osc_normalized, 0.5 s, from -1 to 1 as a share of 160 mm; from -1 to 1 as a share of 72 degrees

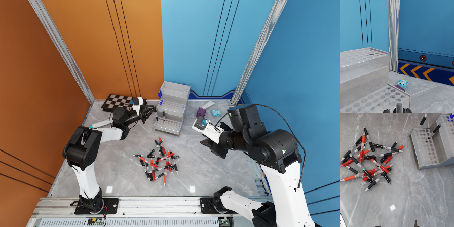R 156 -185 394, 48 49 -73, 85 -48 24, 28. L 442 38 256, 43 -89 14, -90 -43 2, 14. Camera -126 -55 878, 65 0 -76, 0 -100 0

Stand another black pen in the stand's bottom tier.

[0.000, 0.000, 0.000, 0.000, 0.000, 0.000, 0.42, 0.223, -0.119, -0.196, 0.005, 0.016, 0.001, 1.00]
